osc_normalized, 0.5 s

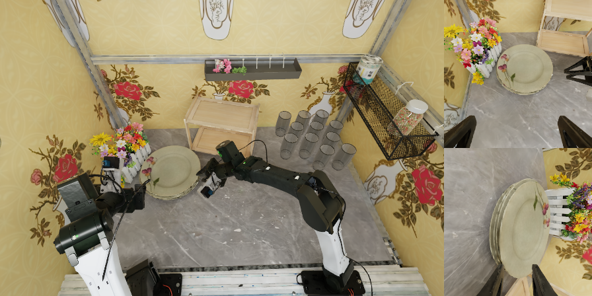R 356 142 130, 17 78 -61, 31 54 78, 32. L 203 336 320, 79 -3 -61, -4 -100 1, 90. Camera -125 61 887, 64 0 -77, -2 -100 -1

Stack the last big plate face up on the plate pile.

[0.003, -0.151, 0.454, 0.004, -0.005, 0.004, 0.30, 0.000, 0.000, 0.000, 0.000, 0.000, 0.000, -0.99]
